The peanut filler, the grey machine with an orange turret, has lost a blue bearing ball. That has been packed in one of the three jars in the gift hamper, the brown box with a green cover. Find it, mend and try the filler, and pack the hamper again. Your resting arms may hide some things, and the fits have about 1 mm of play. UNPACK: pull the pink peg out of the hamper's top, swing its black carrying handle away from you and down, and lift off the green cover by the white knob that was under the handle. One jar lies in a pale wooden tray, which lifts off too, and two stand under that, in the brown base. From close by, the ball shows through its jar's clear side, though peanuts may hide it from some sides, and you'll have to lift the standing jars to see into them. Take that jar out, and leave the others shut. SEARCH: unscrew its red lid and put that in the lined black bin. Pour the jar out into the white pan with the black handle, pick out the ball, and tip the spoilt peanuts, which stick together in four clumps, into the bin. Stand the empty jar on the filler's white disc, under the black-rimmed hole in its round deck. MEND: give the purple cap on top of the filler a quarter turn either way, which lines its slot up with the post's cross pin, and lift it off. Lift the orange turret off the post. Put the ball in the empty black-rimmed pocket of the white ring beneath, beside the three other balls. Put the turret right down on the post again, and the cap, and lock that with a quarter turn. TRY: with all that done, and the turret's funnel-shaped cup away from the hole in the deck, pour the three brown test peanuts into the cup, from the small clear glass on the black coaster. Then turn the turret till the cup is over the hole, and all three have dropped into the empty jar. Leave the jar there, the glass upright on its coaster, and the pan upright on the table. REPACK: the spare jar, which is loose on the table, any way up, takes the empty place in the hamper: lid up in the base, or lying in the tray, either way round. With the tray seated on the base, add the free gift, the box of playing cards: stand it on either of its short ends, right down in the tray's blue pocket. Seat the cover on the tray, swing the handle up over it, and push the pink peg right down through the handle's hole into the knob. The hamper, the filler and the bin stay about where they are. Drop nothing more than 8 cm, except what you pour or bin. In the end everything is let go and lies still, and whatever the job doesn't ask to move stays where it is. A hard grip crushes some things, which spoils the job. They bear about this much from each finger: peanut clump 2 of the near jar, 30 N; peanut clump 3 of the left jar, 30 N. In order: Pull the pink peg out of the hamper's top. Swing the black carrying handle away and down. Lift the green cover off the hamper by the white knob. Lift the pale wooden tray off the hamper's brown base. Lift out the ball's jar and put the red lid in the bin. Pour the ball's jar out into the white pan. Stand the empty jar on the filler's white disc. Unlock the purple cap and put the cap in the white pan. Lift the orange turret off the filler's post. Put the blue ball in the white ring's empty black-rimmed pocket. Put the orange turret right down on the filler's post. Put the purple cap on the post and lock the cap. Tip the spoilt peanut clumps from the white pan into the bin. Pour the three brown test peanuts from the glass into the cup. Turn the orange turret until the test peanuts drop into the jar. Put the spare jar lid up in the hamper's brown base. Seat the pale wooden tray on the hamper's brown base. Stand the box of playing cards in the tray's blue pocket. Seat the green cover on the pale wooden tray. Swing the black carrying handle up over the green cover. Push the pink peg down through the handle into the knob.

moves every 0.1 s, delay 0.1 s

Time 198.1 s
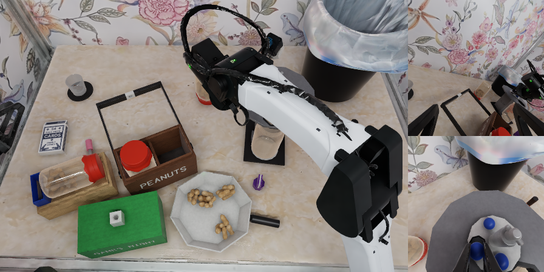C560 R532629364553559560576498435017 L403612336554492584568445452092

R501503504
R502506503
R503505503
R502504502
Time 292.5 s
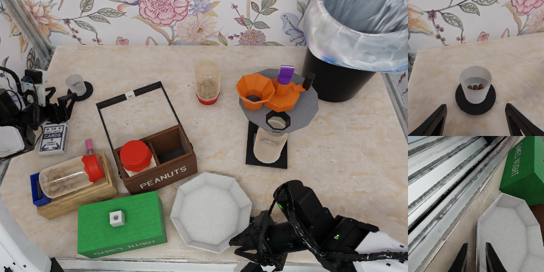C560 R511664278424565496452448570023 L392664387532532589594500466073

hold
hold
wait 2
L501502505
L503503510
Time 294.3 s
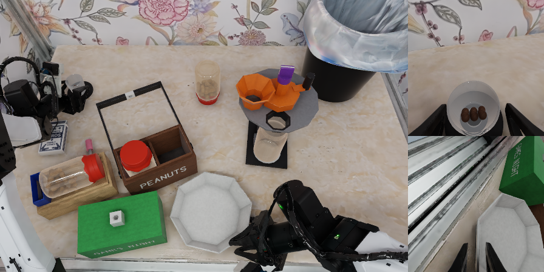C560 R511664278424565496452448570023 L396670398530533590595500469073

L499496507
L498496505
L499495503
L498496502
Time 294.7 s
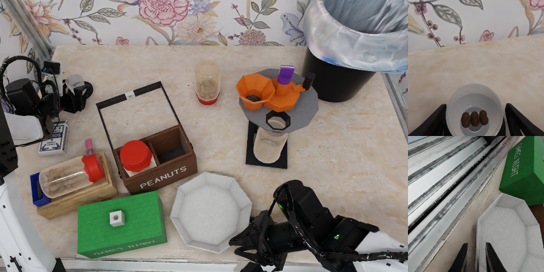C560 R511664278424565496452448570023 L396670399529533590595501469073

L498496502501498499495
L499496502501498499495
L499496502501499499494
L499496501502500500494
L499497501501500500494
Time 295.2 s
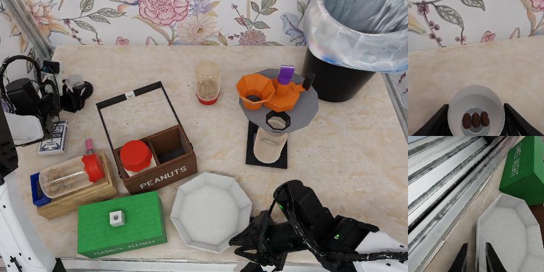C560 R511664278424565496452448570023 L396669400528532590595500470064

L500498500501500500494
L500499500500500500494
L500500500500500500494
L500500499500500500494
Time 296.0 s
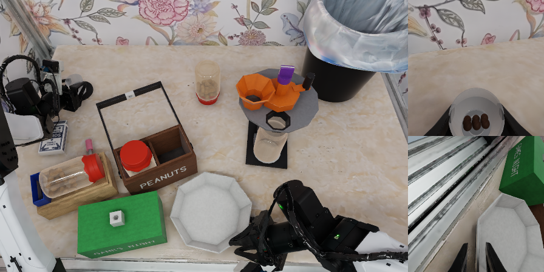C560 R511664278424565496452448570023 L396669400528531591596500470051

L501501499500500500495
L500501499500500500507
L500501499
hold
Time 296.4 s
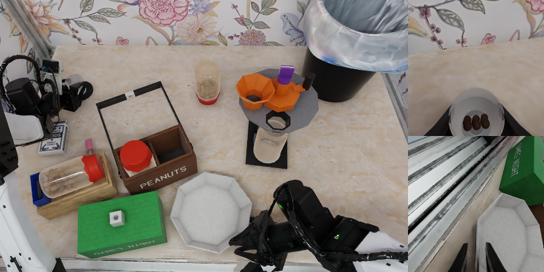C560 R511664278424565496452448570023 L396669400528531591596500470050

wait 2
L500499499
L500497500
L500491500
L500486500
L501480500
L501473500500501501500
L504465499500501502500
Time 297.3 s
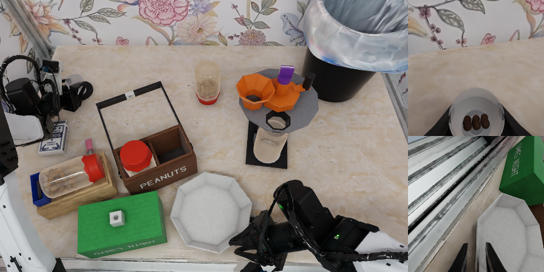C560 R511664278424565496452448570023 L396669400528532591596500470050

L507457498500502503500
L516447497502504506500
L525443494502506509500
L538444490502509512500
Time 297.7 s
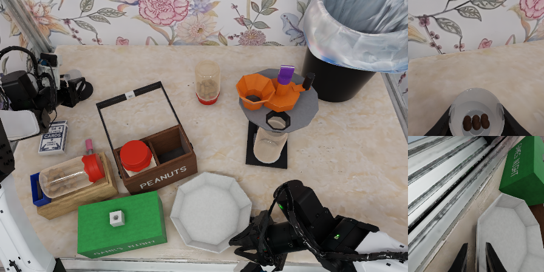C560 R511664278424565496452448570023 L400659399530533590595502468050

L546447486502510515500
L547456485501510515500
L543464484501509514500
L538469485501508513500
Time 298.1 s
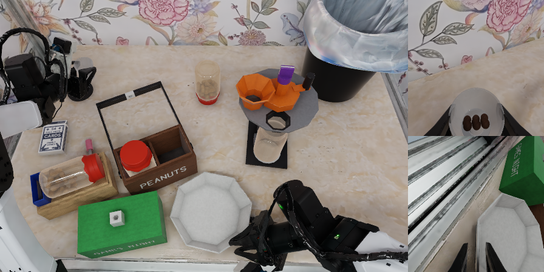C560 R511664278424565496452448570023 L416646396536534587589514457050

L524478487500505510500
L524477487501504511500
L527475486502505511500
L535471485502506512500
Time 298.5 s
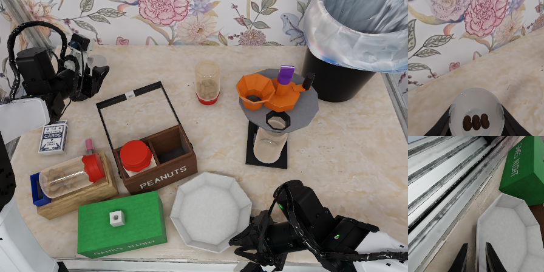C560 R511664278424565496452448570023 L424643393537538584585521452050

L529471488503506510500
L529471488503506511500
L529472486503506511500
L532471485503506512500
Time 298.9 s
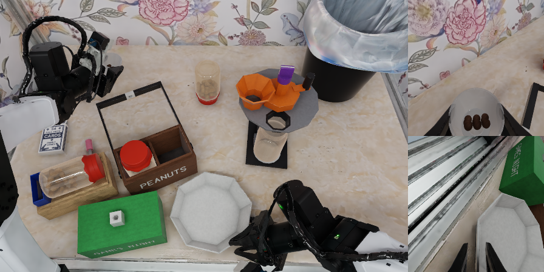C560 R511664278424565496452448570023 L436639390541541582579529446050

L525472487503504510500
L528470487504505510500
L528470487504505511500
L531467486504506512500
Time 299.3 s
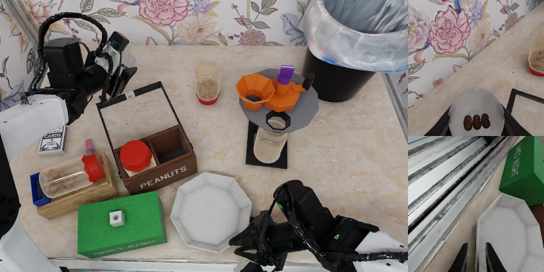C560 R511664278424565496452448570023 L447636387543544579572536441050

L523467489504504510500
L526461490505505510500
L528459490506505510500
L532457488506506511500
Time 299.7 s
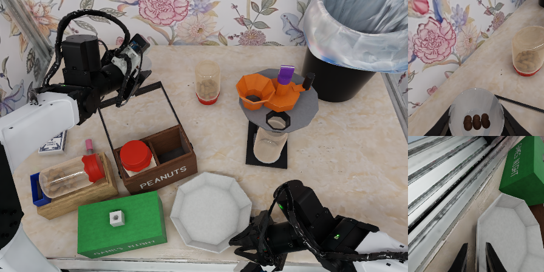C560 R511664278424565496452448570023 L457633383544548576565542436050

L523461490506504509500
L525461488506505509500
L526461487506504509500
L530459486505505510500
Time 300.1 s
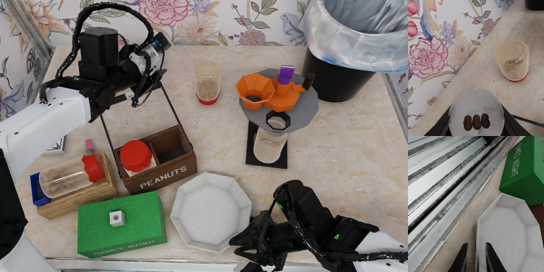C560 R511664278424565496452448570023 L468628380545550574557548433050

L522461488506503508500
L525460487506504508500
L526463485505504509500
L528461485505504510500
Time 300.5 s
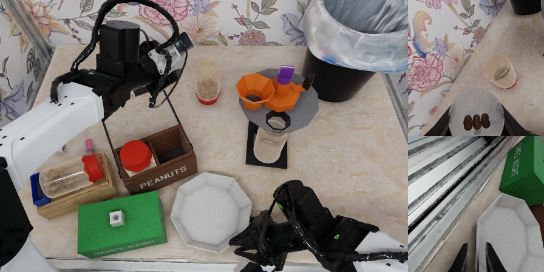C560 R511664278424565496452448570023 L478623377546552572549553431050

L520464488505503507500
L523470487504503508500
L525475486503503509500
L529473486503503510500
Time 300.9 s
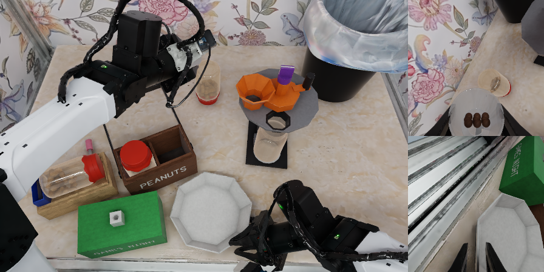C560 R511664278424565496452448570023 L489615373545552572541560431050

L522478490503503508500
L524486489501503509500
L525492488501503510500
L527491489501503510500
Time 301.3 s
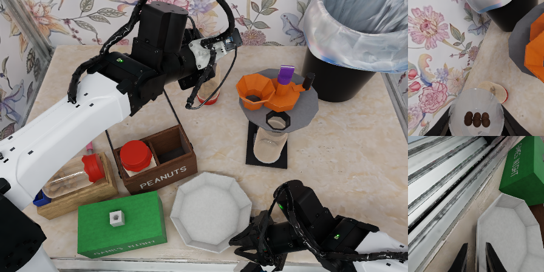C560 R511664278424565496452448570023 L499610369547552571534564431050

L521490490502502509500
L518491490502502508500
L513492492502501507500
L510494495502501507500
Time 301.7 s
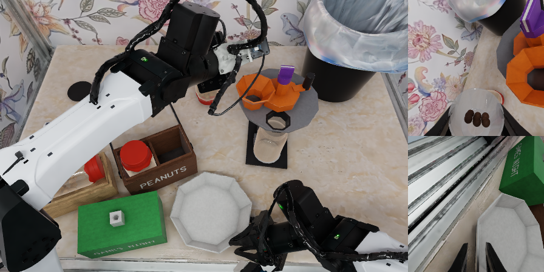C560 R511664278424565496452448570023 L509609365546555570526567430050

L509494496502501506500
L508493496502501506500
L505492497502501505500
L504492497502501504500
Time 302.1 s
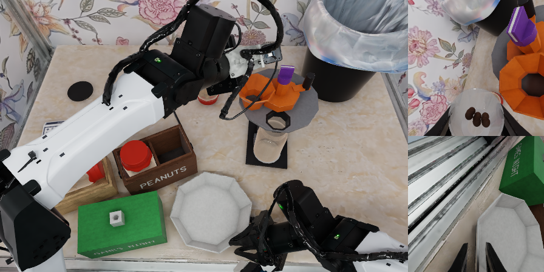C560 R511664278424565496452448570023 L513610364545556569522568430050

L503494497502501504500
L504495497502501504500
L505495497502501503500
L502493498502500503500
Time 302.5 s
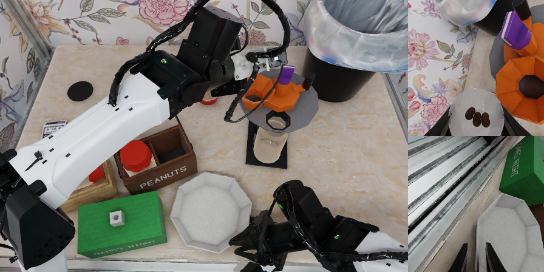C560 R511664278424565496452448570023 L515611363544557569519569431050

L500491499
L498490500
L498490500
L497491501
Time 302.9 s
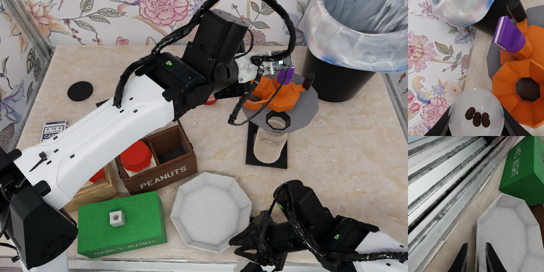C560 R511664278424565496452448570023 L516611362544557569518570431050

L497491501
L497491500
L498495500
L498498500
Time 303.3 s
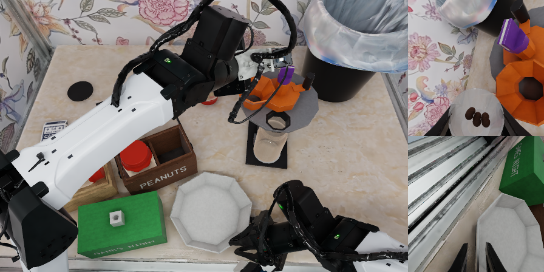C560 R511664278424565496452448570023 L516609363544556570518571432050

hold
hold
hold
hold
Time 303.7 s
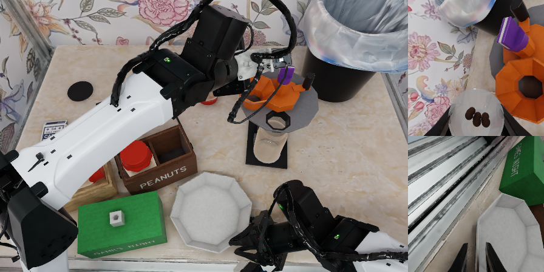C560 R511664278424565496452448570023 L516609362543557570517571432050

L499501501502500501500
L499503501503500503500
L500507501506500509500
L501511501508500514500
L503513500511500519500
L504516499512500522500
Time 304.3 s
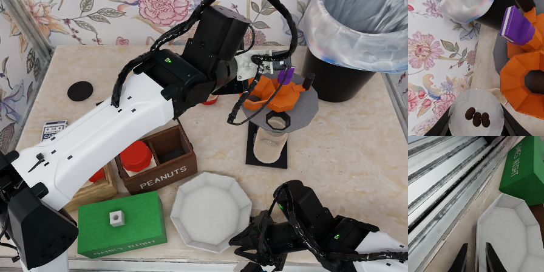C560 R511664278424565496452448570023 L515608363537555575510577437050

L504518499513500524500
L502518501513499525500
L502515502514499526500
L501511502515498526500
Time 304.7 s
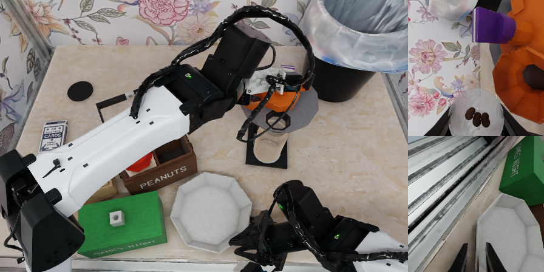C560 R511664278424565496452448570023 L518611361526553581490585448050

L501509501515498526500
L501507500515498526500
L502505500515498526500
L502505500514497526500
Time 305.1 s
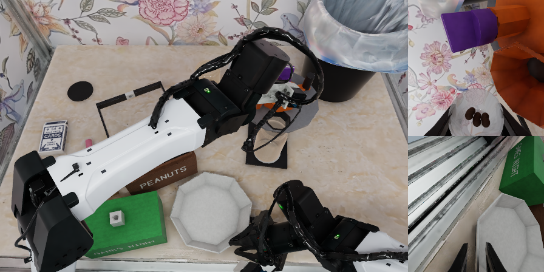C560 R511664278424565496452448570023 L519611360515544588469587462050

L502505500514497525500
L501506500513497524500
L499506500511497519500
L499505500508498514500
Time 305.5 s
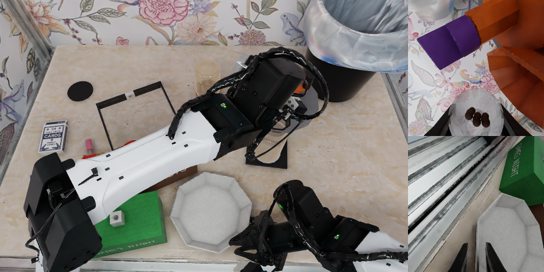C560 R511664278424565496452448570023 L521611360506535594450582473050

L499505500505498509500
L499505500503498505500
L500508500502499503500
L501509499
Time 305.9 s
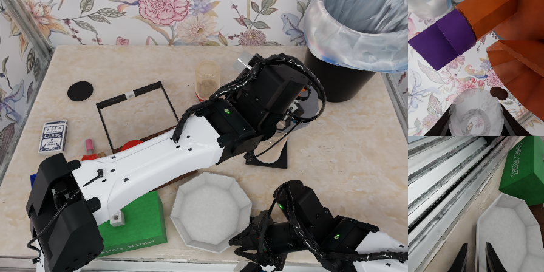C560 R511664278424565496452448570023 L521610360503531595445580476050

L501511499
L501510499
L500506499
L500502500
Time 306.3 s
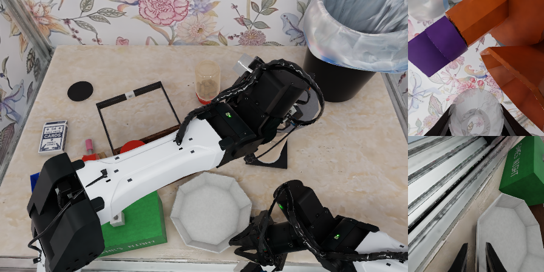C560 R511664278424565496452448570023 L521612360503530595444579476050

hold
hold
hold
hold
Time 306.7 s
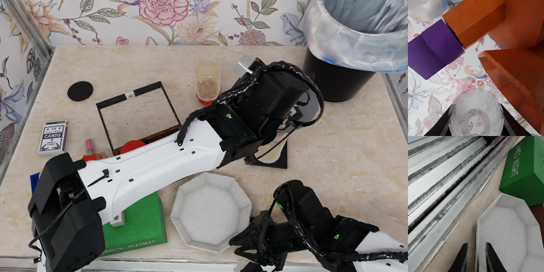C560 R511664278424565496452448570023 L521613360503530595444579476050

hold
hold
hold
hold
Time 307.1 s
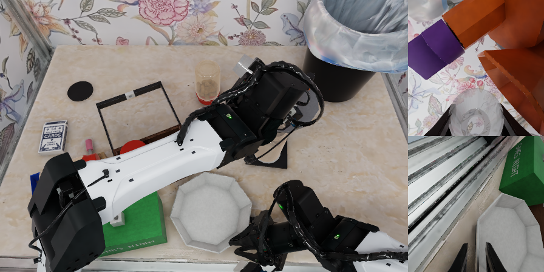C560 R511664278424565496452448570023 L521613360503530595444579476050

hold
hold
hold
hold
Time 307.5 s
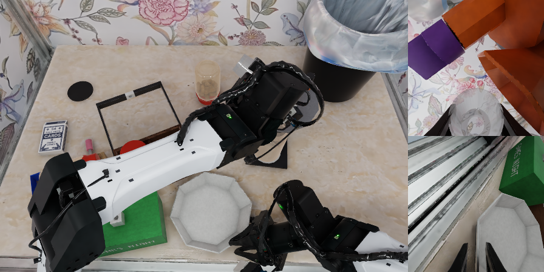C560 R511664278424565496452448570023 L521613360503530595444579476050

hold
hold
hold
hold
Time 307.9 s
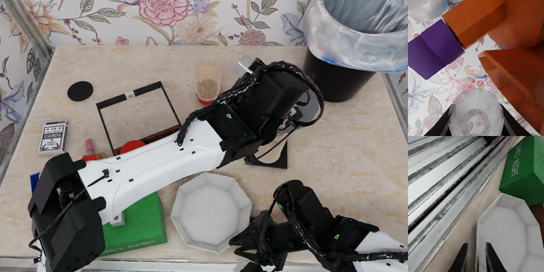C560 R511664278424565496452448570023 L521613360503530595444579476050

hold
hold
hold
hold
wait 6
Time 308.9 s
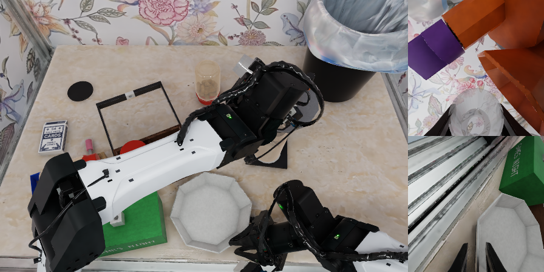C560 R511664278424565496452448570023 L521613360502530595444579476050

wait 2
L499498500498500497500
L499497501497500495500
L497493502494500488500
L496489503491500483500
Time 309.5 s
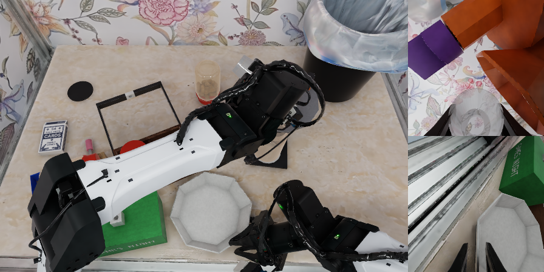C560 R511664278424565496452448570023 L521613360503532595445580475050

L493488504491500482500
L491487504491500483500
L486489504492499485500
L482486504494499487500
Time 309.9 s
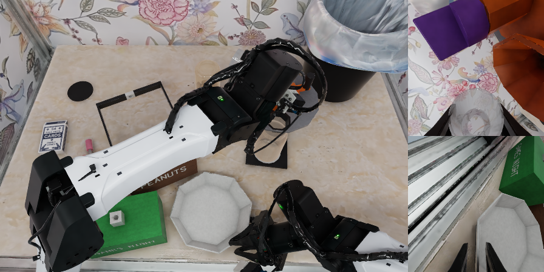C560 R511664278424565496452448570023 L518611363507540591459585466050

L471485507495497484500
L463484509497496481500
L469483505498497483500
L468489505499497483500
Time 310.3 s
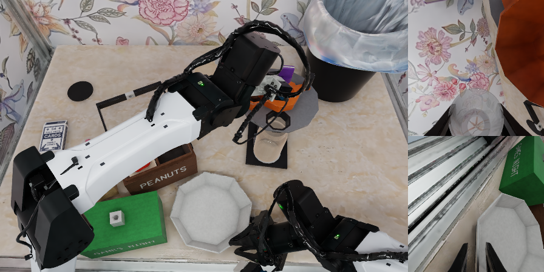C560 R511664278424565496452448570023 L507610367507545589472586458050

L471495506500498481500
L470502506499498481500
L466500509500497479500
L466496509502497477500
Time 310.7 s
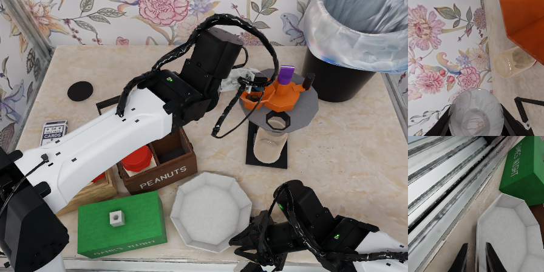C560 R511664278424565496452448570023 L496615370508549587485587452050

L467494507502497476500
L467494507503497476500
L468494508504497476500
L468496507504498477500
